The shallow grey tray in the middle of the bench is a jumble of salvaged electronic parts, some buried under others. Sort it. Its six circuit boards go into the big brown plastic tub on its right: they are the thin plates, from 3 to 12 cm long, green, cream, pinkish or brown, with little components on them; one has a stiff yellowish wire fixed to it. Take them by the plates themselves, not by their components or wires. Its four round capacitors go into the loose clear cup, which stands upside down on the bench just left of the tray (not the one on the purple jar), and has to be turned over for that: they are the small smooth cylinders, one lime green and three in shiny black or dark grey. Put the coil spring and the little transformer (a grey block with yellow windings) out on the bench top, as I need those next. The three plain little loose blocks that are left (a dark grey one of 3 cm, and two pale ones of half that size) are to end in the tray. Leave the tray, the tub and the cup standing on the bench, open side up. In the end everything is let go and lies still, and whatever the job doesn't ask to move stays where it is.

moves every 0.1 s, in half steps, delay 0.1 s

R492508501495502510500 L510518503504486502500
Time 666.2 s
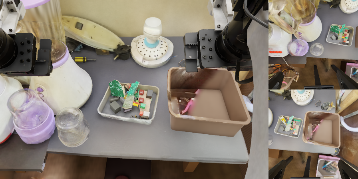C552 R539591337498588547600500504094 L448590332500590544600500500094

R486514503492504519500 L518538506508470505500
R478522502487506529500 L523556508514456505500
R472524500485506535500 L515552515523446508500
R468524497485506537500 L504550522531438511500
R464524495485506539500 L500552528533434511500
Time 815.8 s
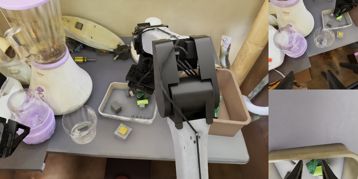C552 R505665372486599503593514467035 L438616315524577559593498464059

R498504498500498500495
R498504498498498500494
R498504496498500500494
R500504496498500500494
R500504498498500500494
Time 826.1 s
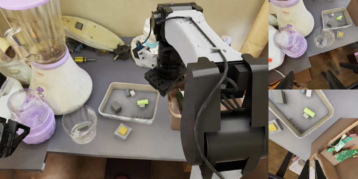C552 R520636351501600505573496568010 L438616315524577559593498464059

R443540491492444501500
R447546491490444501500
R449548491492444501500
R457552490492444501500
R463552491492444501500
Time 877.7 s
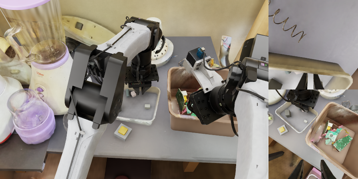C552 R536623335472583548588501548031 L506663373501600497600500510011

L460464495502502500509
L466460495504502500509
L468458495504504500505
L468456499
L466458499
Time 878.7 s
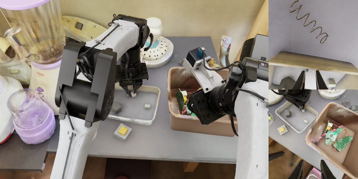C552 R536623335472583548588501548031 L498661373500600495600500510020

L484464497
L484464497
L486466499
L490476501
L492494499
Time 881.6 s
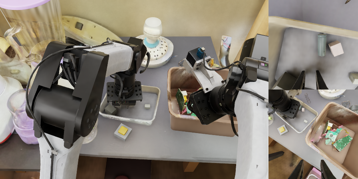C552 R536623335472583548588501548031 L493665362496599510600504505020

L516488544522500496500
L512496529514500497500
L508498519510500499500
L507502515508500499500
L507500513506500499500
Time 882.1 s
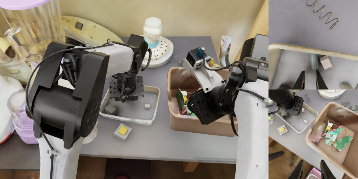C552 R536623335472583548588501548031 L495665368498598520600501505020

L507498515
L506496519
L508496525
L508496525
L508496525
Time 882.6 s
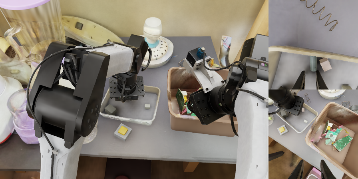C552 R536623335472583548588501548031 L495665369498598521600501505020

L504496520
L504502520
L505506516
L503506516
L503504514
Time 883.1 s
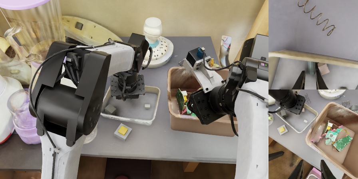C552 R536623335472583548588501548031 L496665370498598521600501505020

L503504514
L503506514
L503504514
L503504514
L501506510
L499504506
L500506504
L500504502
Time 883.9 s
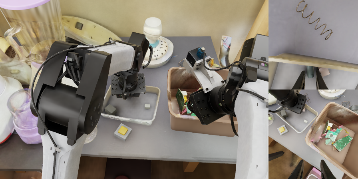C552 R536623335472583548588501548031 L496665372499597522600500505020

L498504502500500500495
L498504502500500500495
L498506500500500502494
L496506498498500502494
L496504496498500502495
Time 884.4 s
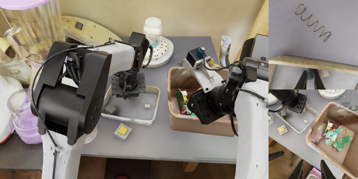C552 R536623335472583548588501548031 L497665372499597524600500505013

L497504494498500502495
L495506493496500502495
L497506492496500502495
L495506492496500502495
L497506492496500502507
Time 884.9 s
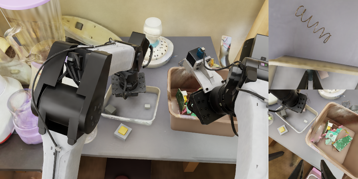C552 R536623335472583548588501548031 L497665373499597524600500505009

L497494492
L497484492
L497454492
L497424492
L497426494
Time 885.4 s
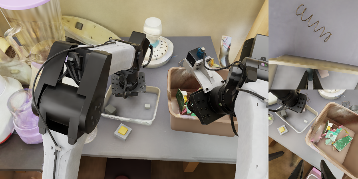C552 R536623335472583548588501548031 L496665372498597522600500505009

L498438496
L495454492
L497456494
L500456498506500499500
L500454500506502499500
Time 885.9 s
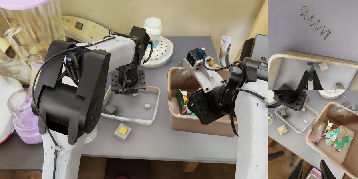C552 R536623335472583548588501548031 L496662372497598519600502506009

L502456502508502499500
L504458504508502497500
L503472506506500499500
L502490504
hold
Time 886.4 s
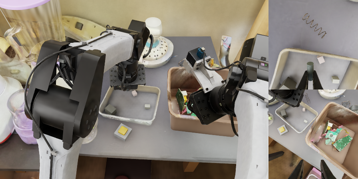C552 R536623335472583548588501548031 L496655372498597523600500505009

L500508498
L500510498
L500508498
L500508498
L500508498
L502508498
L502508498
L500508498
L500508498
L500508498
L502508498
L500508498
L500508500
L500508500
L500506500
hold
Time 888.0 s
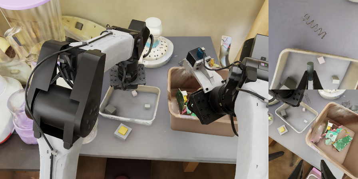C552 R536623335472583548588501548031 L496656372498597522600501505009

hold
hold
L498462498500502500500
L496424496498504500500
L487382487494506499500
L482354478494510499500
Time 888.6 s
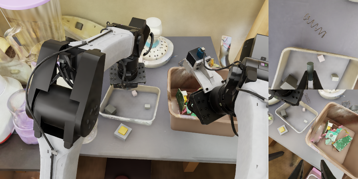C552 R536623335472583548588501548031 L496652372498598521600501505009

L458354448488512499500
L441360423482514498500
L432384408482516498500
L434408406484516497500
L440430406484518497500
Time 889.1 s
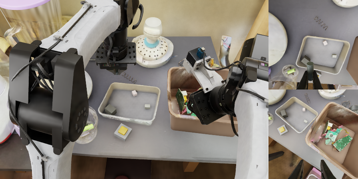C552 R536623335472583548588501548031 L488630367497599517600503500009

L440460404484518497500
L440480406484516497500
L445488415486516497500
L452502428490516495500
L458516434493516493500
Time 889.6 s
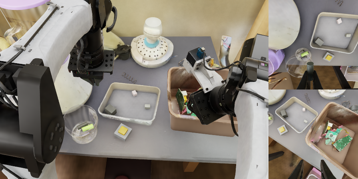C552 R536623335472583548588501548031 L475627352497600507600503493009

L461526438495514493500
L470538455499514494500
L479546468501514492500
L482556476501514492500
L487562485501514492500
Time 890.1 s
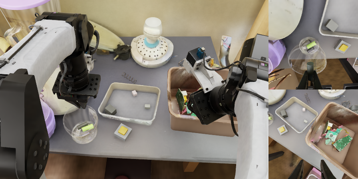C552 R536623335472583548588501548031 L466638340497600497599503487009

L493560493503514492500
L498552498505512492500
L502540502505510492500
L502536502503506494500
L504534502503504494500
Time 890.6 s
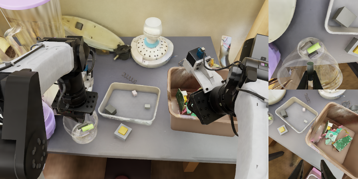C552 R536623335472583548588501548031 L464649338498600496598502481009

L504532498501504494500
L502528496499502494500
L502520496499502494500
L502520496499502494500
L503520492499502494500
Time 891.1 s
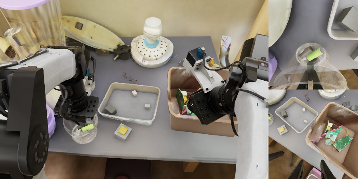C552 R536623335472583548588501548031 L463655339498600497598502480009

L505520492499502494500
L505516492499500494500
L505510492499500494500
L505508492499500494500
L505506492497500494500
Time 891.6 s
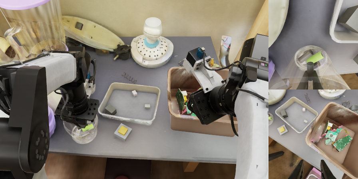C552 R536623335472583548588501548031 L463658339498600498598502480009

L505504490497500494500
L505502490497500494514
L505500490497500494506
L505502490497500494500
L503500490496500496500
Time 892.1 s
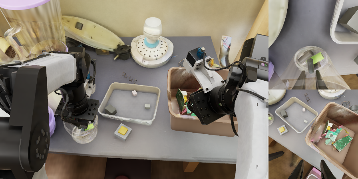C552 R536623335472583548588501548031 L463658339498600498598501480018

L503500490
L503500492
L500500496
hold
hold
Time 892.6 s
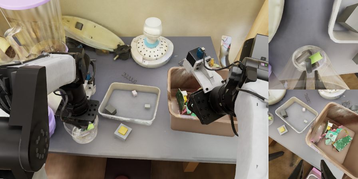C552 R536623335472583548588501548031 L464659338500600497598499480016

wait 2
L500472500
L500448500
L498416502504502498500
L495388508512502499500
L479370490525504494500
L463366469533506493500
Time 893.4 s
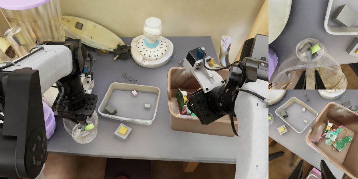C552 R536623335472583548588501548031 L463649338501600497598499479016

L441378443541510490500
L430396428543514488500
L436424428539518489500
L449442443535520489500
L464454457533524491500
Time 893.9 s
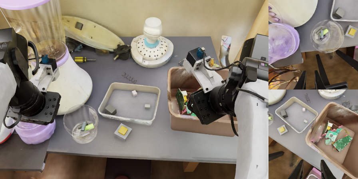C552 R536623335472583548588501548031 L448627325506597523598498480016

L480466472525522492500
L486468479523522494500
L491468485518520496500
L485468485518514496500
L489466487518514498500
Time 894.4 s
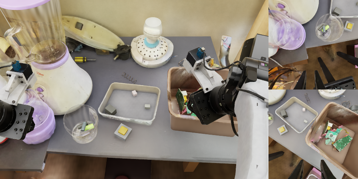C552 R536623335472583548588501548031 L441623318513593533597496475016

L493464493518512500500
L496464500518512502500
L496462504518510502500
L494464503518508502500
L492464503516508501500
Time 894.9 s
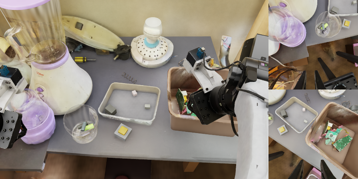C552 R536623335472583548588501548031 L439621314516592537596494472016

L492466501516506501500
L495468506514506503500
L499474508512506503500
L503474512512506503500
L501476512512504503500
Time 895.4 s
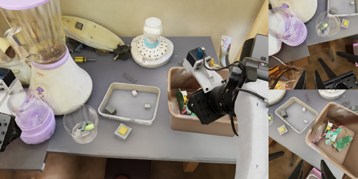C552 R536623335472583548588501548031 L437619313517591538595494470016

L499476514512504503500
L499476514512502503500
L499480512510502503500
L499486506506500503500
L500492504
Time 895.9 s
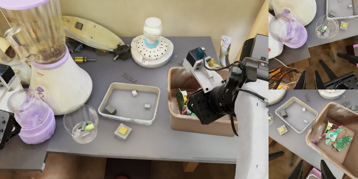C552 R536623335472583548588501548031 L437617314517589542595496469016

L498496504
hold
hold
hold
hold
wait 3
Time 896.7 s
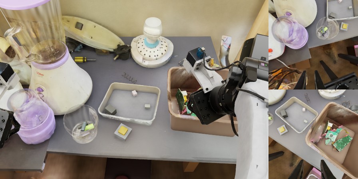C552 R536623335472583548588501548031 L437616314517589543595498468016

hold
hold
hold
hold
hold
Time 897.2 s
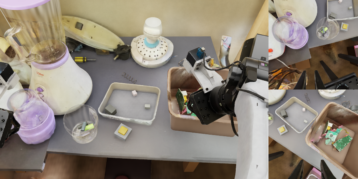C552 R536623335472583548588501548031 L437616314516589543595498469016

hold
hold
hold
hold
hold
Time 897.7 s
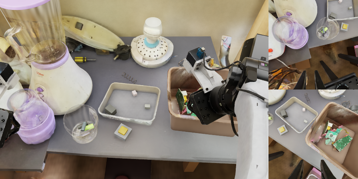C552 R536623335472583548588501548031 L437616314516589543595497469016

done
